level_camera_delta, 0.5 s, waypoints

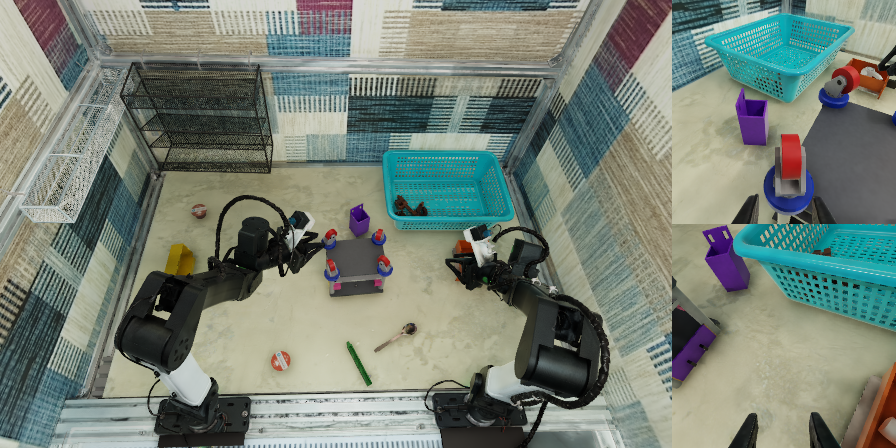R 314 889 511, -57 51 65, 82 24 53, 31. L -36 837 532, 80 32 50, 54 -4 -84, 30. Camera 982, 1 82 57, 100 -1 0

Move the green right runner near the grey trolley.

R547498488447554518501 L500500500500500500499
